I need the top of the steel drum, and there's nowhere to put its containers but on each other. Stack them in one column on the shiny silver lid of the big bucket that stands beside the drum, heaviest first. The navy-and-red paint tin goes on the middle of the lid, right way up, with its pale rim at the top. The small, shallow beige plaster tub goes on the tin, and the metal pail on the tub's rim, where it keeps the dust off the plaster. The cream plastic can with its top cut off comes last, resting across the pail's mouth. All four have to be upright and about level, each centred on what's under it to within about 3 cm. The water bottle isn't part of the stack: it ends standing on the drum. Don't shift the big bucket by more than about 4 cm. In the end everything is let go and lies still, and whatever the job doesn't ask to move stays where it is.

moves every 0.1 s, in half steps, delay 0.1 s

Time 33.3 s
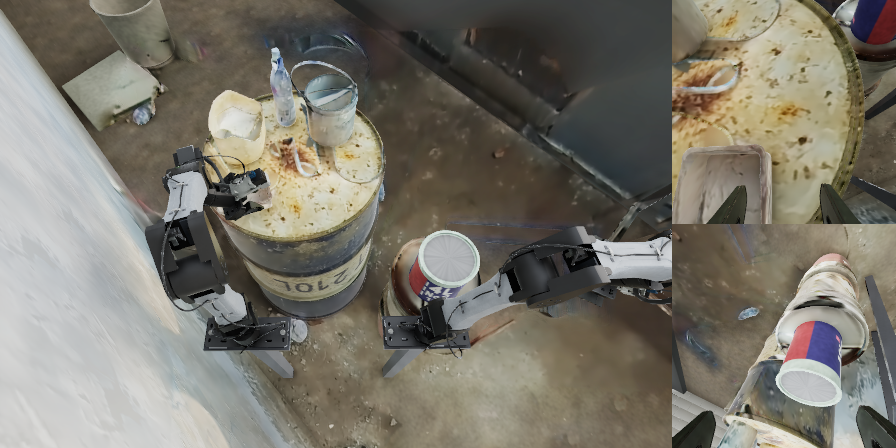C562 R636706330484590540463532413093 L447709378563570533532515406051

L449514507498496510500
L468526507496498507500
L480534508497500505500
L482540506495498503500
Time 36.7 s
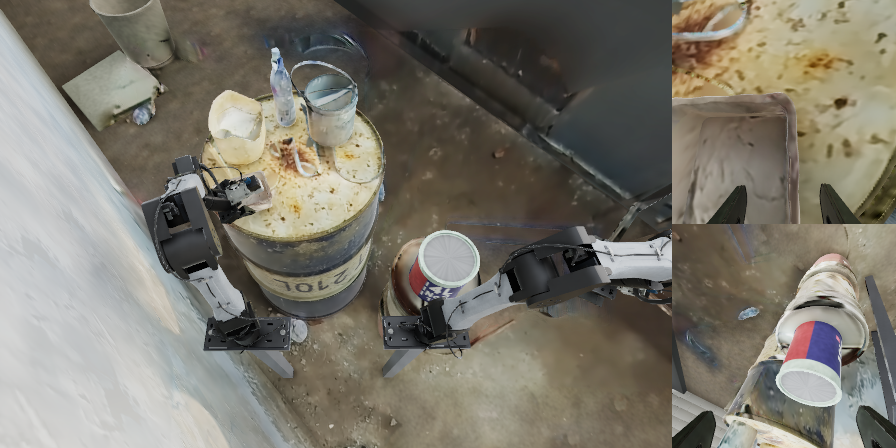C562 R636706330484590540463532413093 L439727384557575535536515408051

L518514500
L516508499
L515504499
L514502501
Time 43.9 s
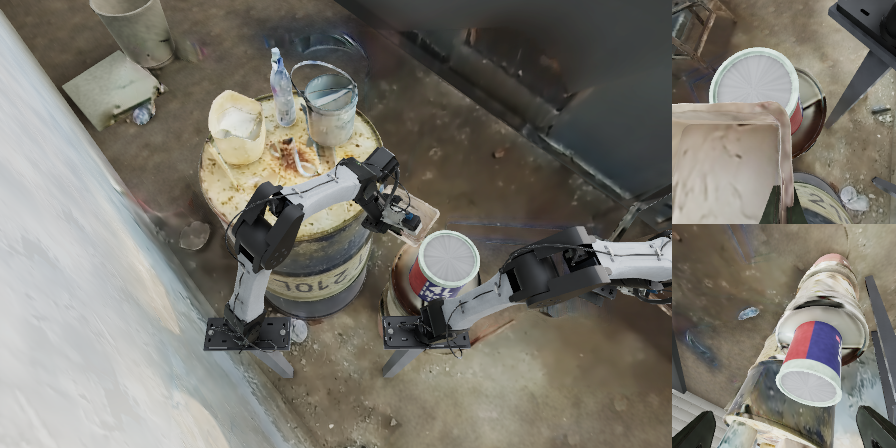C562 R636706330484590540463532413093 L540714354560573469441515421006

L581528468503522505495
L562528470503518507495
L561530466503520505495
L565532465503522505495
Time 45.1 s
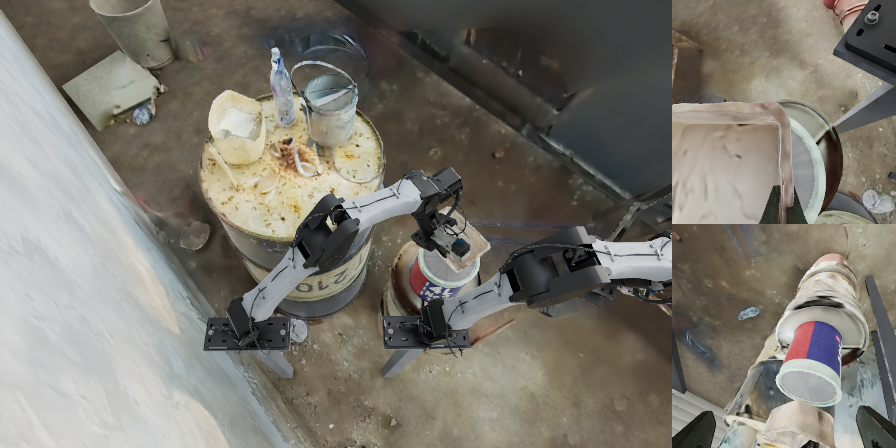C562 R636706330484590540463532413093 L569723343547575453420514441006

L507540485502508500495
L506538489502506500495
L505540487502506502495
L499546484499506504495
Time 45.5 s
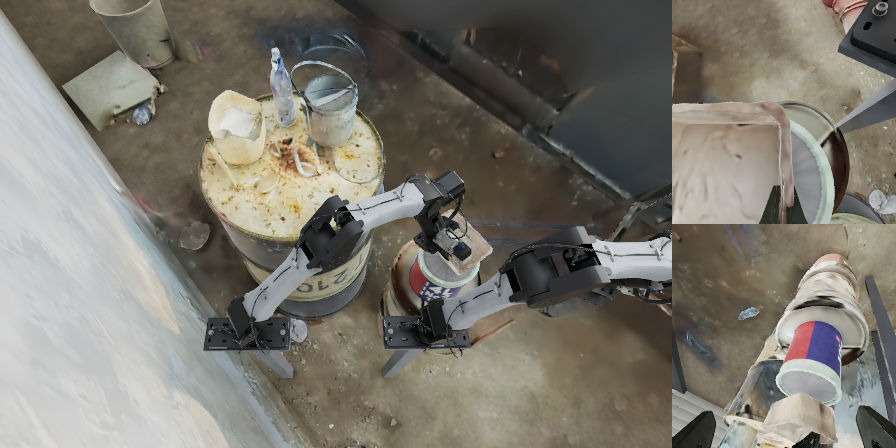C562 R636706330484590540463532413093 L571726342547574453419516443006

L499552484499506504495
L498554481499506506495
L492554480498506508495
L491552477498506508495
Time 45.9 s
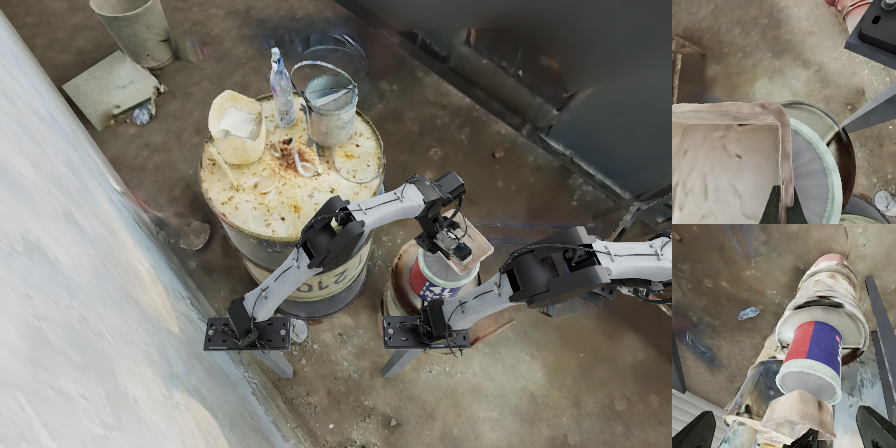C562 R636706330484590540463532413093 L572727343548574454419518444006

L491548477498506508495
L491544477498506508495
L492540480498506508495
L492540480498506508495
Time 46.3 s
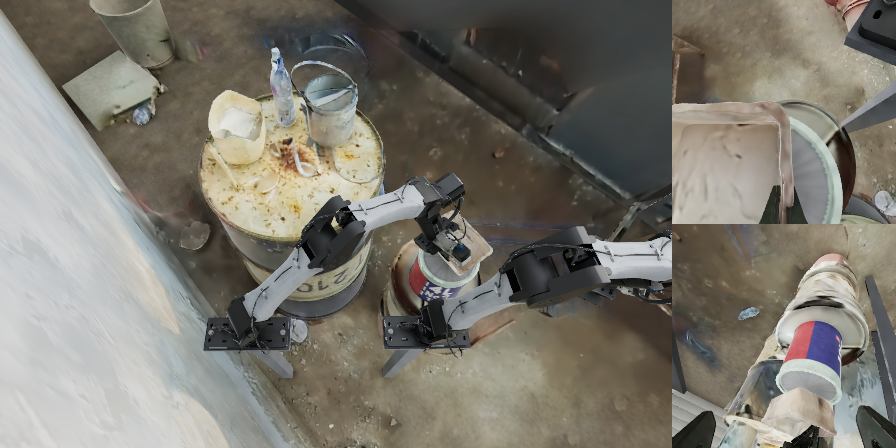C562 R636706330484590540463532413093 L572728343548574453419517444006

L492536480496504507495
L496526483499504506495
L498512491
hold
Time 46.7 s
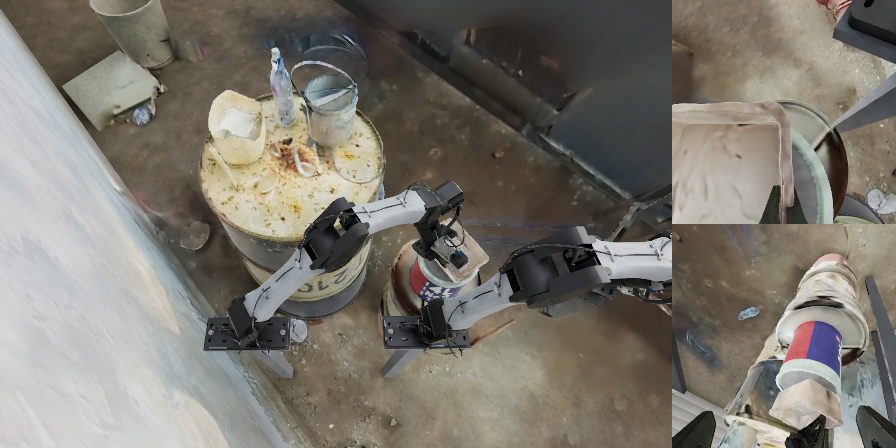C562 R636706330484590540463532413093 L570733340544575451417513446006

L501496506
L501496506
L501496506
L500502510
L499510512
L498516510502498502495
L497522505
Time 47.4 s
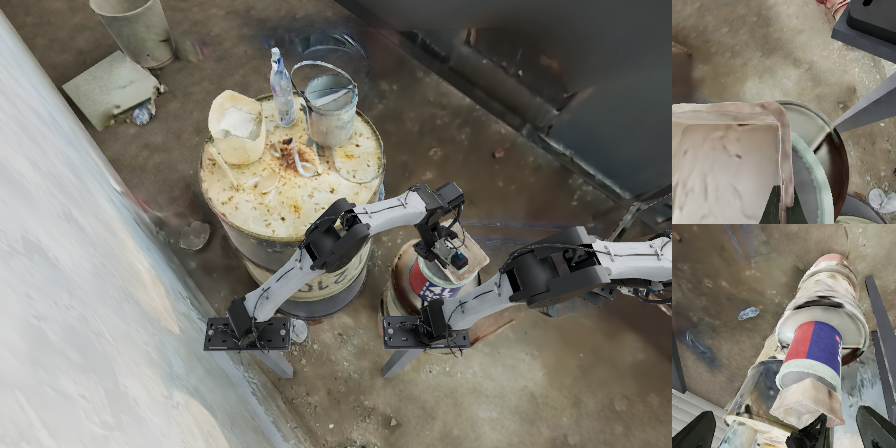C562 R636706330484590540463532413093 L571734340544575451417514446006

L495526505499498506495
L493530503499498506495
L491530502498498508495
L491532502498496508495
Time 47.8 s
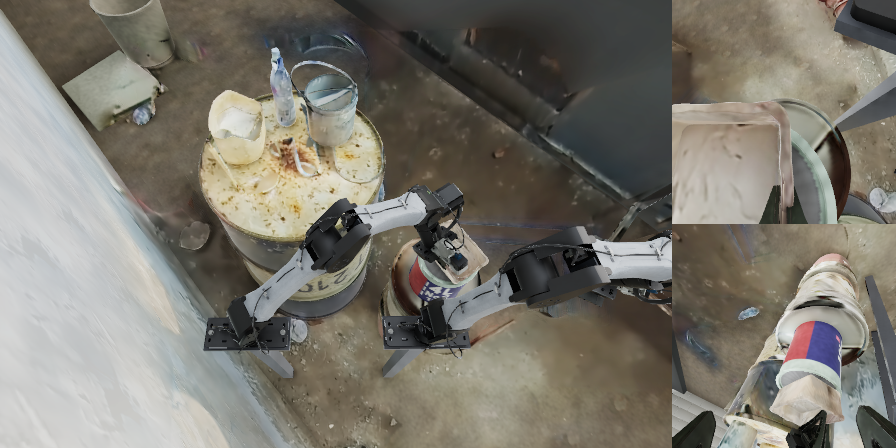C562 R636706330484590540463532413093 L571735340544575451417514447006

L491530502498498508495
L489530502498498508495
L491530502498498508495
L491530502498498508495
L491530502498498508495
L491530502498498508495
L491530502498498508495
L491528502498498508495
L491528502499498506495
L491526502499498506495
L491526502500498508495
L489526502500498508495
R481494522499494494460 L491526504501496506530
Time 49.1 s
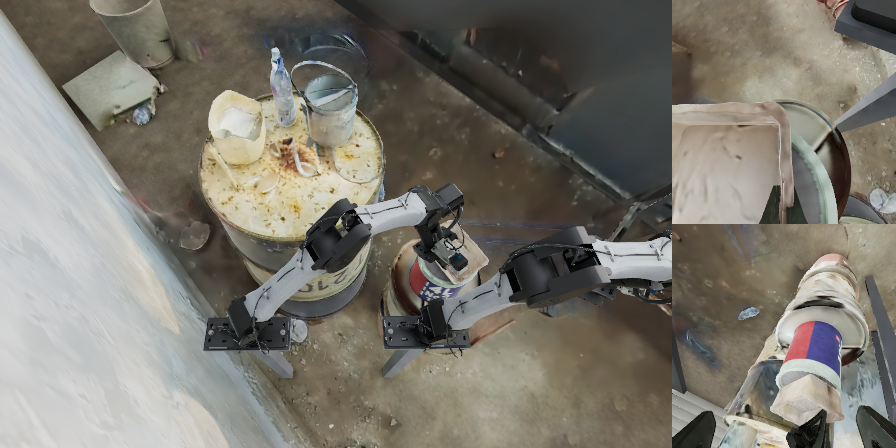C562 R636706330484590540463532413093 L571736340544575451417514447006

R463488547500488490460 L491526504501498506530
R462486543500488492479 L485524501498498510519
R453474549501486488500 L490490500498498508500
R450474553501484484500 L494466501501498506500
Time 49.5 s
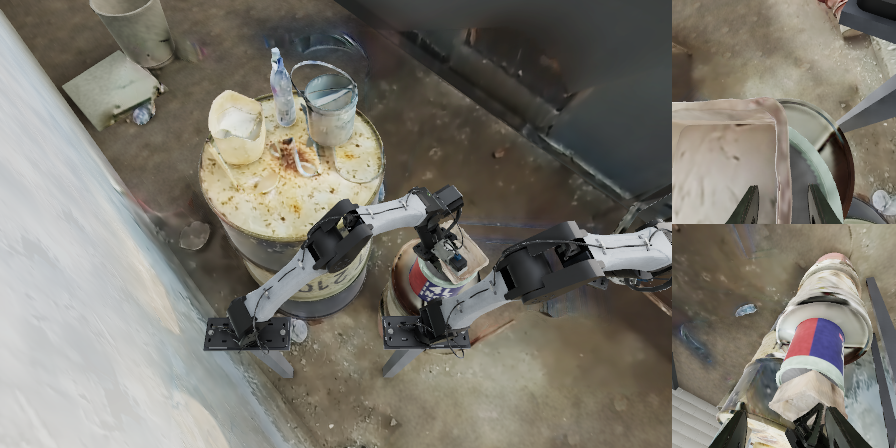C562 R633706335484591539469533411051 L571738340544575451416514447035

R438474560501482484500 L502446502
R435474566501480484500 L500420508505494497500
R435476562501482484500 L493402513505490495500
R436478560499482484500 L483386513505484495500
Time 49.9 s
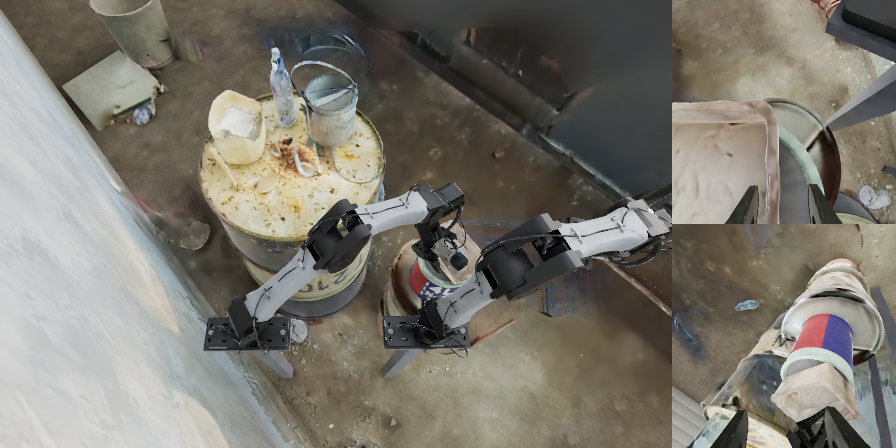C562 R624703346487591539482537409051 L569735339540576449416509446035

R453484539499488487500 L486386515506486491500
R455484537499490487500 L471382522506478491500
R452484543499488485500 L449396526503470495500
R439482554501484484500 L436400529503464497500
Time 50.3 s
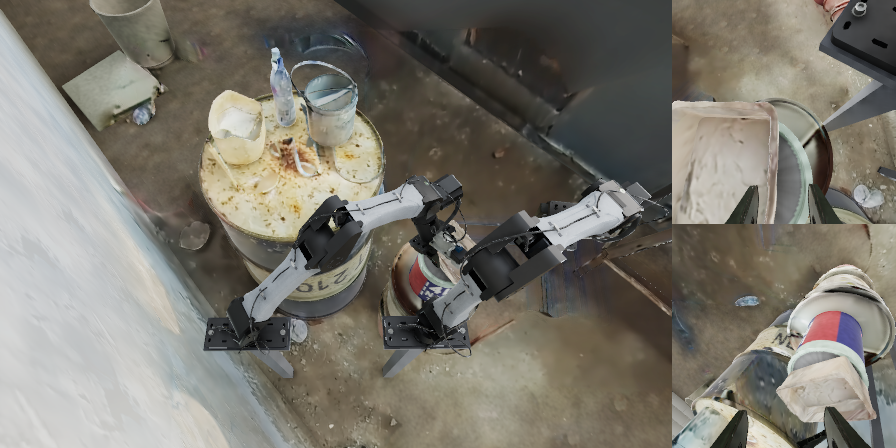C562 R616700355490591539493539408051 L566726340543576452419509441035

R453484539501488486500 L453412527503470495500
R454484535501490486500 L455416529503468495500
R450486542501490484500 L448424532501466494500
R440484552502484482500 L433424537501462496500
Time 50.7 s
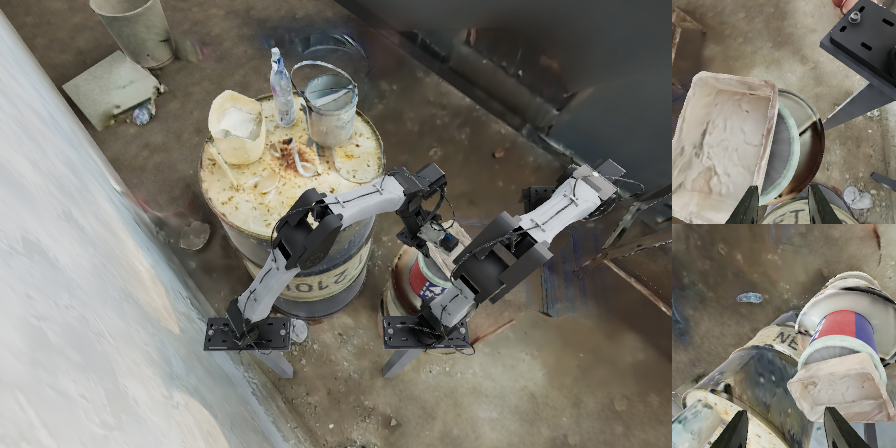C562 R609698364492591540504540409051 L558718344550576459429509431035

R454486535501490488500 L450426532503470495500
R456486531501492486500 L452426535503470495515
R453486539501490484500 L447430536503468495515
R440482550502486480500 L433432543503464495507
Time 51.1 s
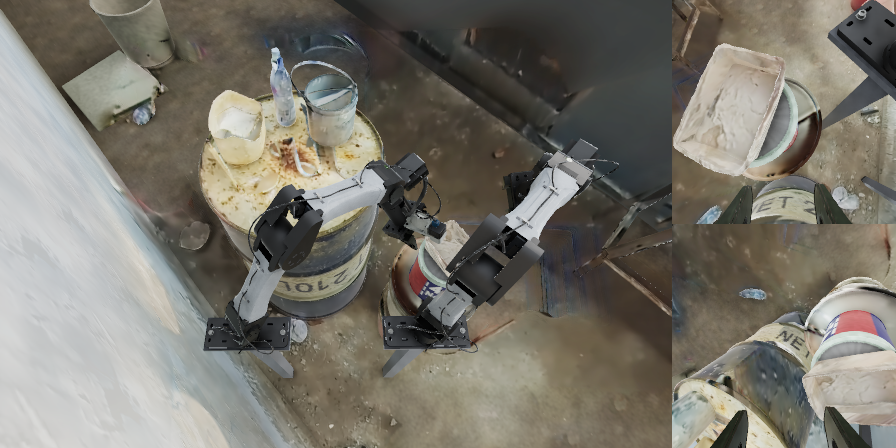C562 R600696372495591541515541410051 L550713349555576466440508421046

R456486533501490484500 L449436536506470493500
R460486532501492484500 L447436536506470493500
R457482538504492480500 L441442534503468495500
R446478552507486479500 L429440542503464495500
